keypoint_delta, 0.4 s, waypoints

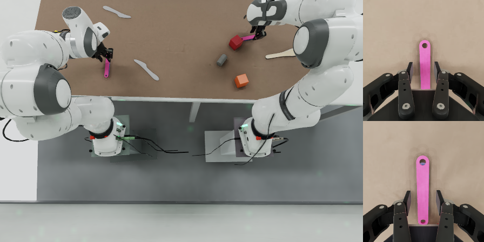R 411 995 718, 0 100 0, 22 0 -98, 45. L -396 989 559, 1 100 0, 100 -1 -2, 41. Camera 1028, 1 97 22, 100 -1 0

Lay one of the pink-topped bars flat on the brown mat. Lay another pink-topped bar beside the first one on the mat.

R496511499502501496500501505 L505516497493501501501500499
